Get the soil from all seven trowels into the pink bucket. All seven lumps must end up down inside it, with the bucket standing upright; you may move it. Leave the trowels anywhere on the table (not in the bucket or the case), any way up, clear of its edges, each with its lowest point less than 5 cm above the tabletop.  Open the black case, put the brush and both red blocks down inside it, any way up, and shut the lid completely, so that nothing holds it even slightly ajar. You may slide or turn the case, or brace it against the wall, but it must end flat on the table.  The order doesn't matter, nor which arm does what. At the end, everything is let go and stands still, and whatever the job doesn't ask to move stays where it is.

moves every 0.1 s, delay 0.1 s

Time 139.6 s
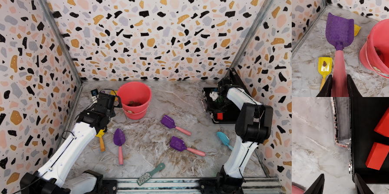C550 R606703390494598518600507498050 L446662365473568568591494542020

R462477478511476504500 L479507509513513502490
R462478477511476504500 L481508511514513502490
R461479476511476504500 L482507512515513503490
R461480475511476505500 L483507513516513504490
R461481475511476505500 L484506514516513504490
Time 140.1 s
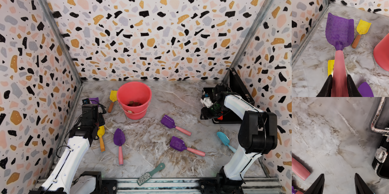C550 R592702378484597518596511527050 L432675363475565571593496536020

R461482475511476506500 L483503515517513505490
R460483475510476506500 L482502516518513506490
R460483474510476506500 L481501516519514507490
R460483473510475506500 L480502517519514508490
R461484472510476506500 L479501517518514510490
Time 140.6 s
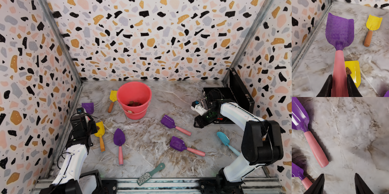C550 R579702366475595516583513554050 L420689362476561576595498532020

R461485472509476507500 L479499517519514511490
R462486473509477507500 L479498516518513511490
R463486474509478507500 L479499515518512511490
R463486473509478507500 L482500515516511511490
R462486472509477508500 L484501514515510511490
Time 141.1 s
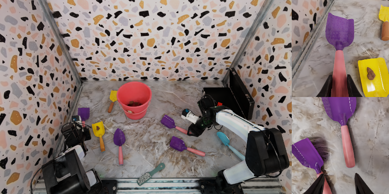C550 R565702354467594511563514576050 L409703361478557579596500527020

R461486471508477508500 L491502513513509509490
R461487470508477508500 L495505512512507508490
R461487471508477508500 L502508508508506504490
R463487471507478509500 L505512505505506501490
R463487471507478509500 L505505503504505500490
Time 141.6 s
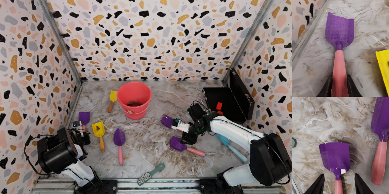C550 R552702342461592504537512592050 L406714361480556581597502523020

R462487470507478509500 L507505500502504499490
R472487478506484509500 L507504498500504498490
R473487479506485509500 L508504497500503498531
R472487477506484509500 L508504497499503498531
R465487471506480509500 L508495497500503498525
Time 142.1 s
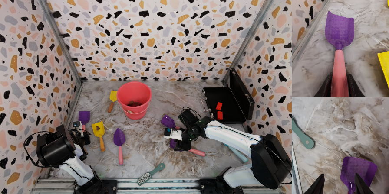C550 R542702334458591497516511598050 L406715362480553582597502522025

R462487467506477509500 L506483499501503499500
R462488467505478510500 L507470497500503498500
R463489468504478509500 L508459496499502498500
R466489472503480509500 L515473487491500494500
R469488476503482508500 L523495476482498489500
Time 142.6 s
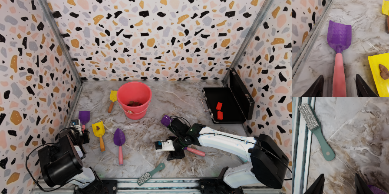C550 R529703320457589487485507599050 L407705361479553582597503523049

R467484478504483510500 L532511468478495488500
R465483476504482510500 L536513466478493489500
R465484475503482510500 L536505469483492493500
R466485476503482510500 L533499472486490495500
R469487480502485510500 L531496476488489496500
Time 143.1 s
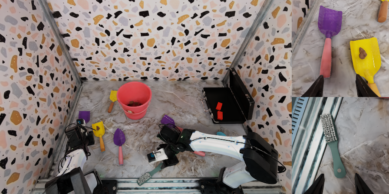C550 R519704310458589480463504593050 L419704352480570569597502525049

R472489482502486510500 L530493478489489497500
R476490485502489509500 L527491483493489497500
R479490487501490508500 L522491487495489496500
R481489489501492508500 L516492491498490496500
R484489493501494508500 L512495495500491496500
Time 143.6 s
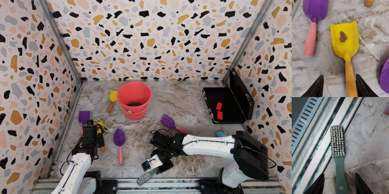C550 R513707304460588475450502587050 L432703346479578558596504529049

R487489494500496508500 L511498499501493496500
R489489495500497507500 L510499501502495497500
R491490494500498507500 L509498503503496497500
R492490494499498506500 L507497504503496497500
R494492493499498505500 L504500503503497497500
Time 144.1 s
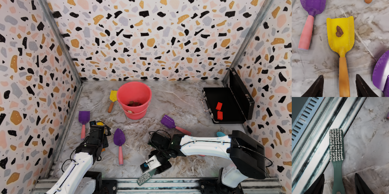C550 R511708304459588475448500585050 L436703344477579556594503534049

R496494493498498504500 L503502503503498497500
R497495493498498504500 L503504503503499498500
R498495492498498504500 L503504503503500498500
R498493492499498504500 L503502504503500498500
R497492492499498504500 L503499505503500498500
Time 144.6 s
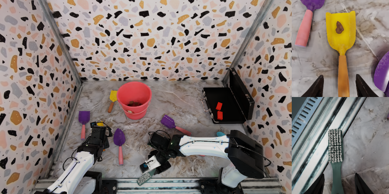C550 R510709304459587475448500585050 L437706344476581554593504536049

R497491493499498504500 L503498505503500498500
R497491493499498504500 L503498504503500498500
R497491493499498504500 L503497504504500498500
R498492494499499504500 L502497503503500498500
R498492496499499504500 L502498502
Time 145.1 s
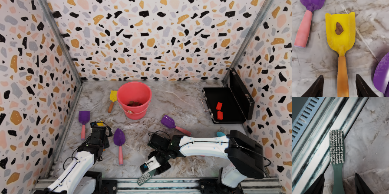C550 R510709303458587474447500585050 L437706344476580555593503536049

R498491498499500503500 L502499501
R497492500 L502500501
R498495501
R499498501
R499498502
